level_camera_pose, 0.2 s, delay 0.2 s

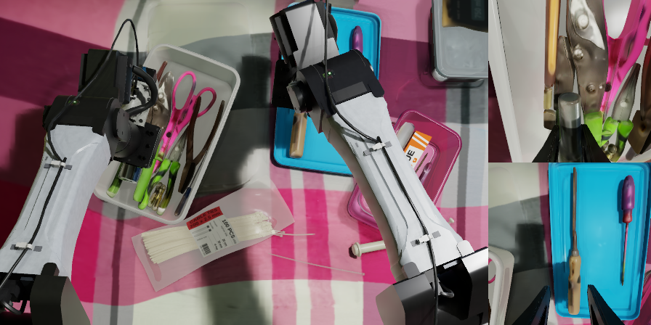R 92 759 235, 1 95 30, 99 2 -11, 41. L -178 821 152, 3 100 6, 96 -1 -29, 24. Camera 861, 0 99 15, 100 0 0
R523690309501595530599502489041 L455705288503600506596499471024

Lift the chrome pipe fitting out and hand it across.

R527670291453581536585552494050 L455707287502600505596499471023
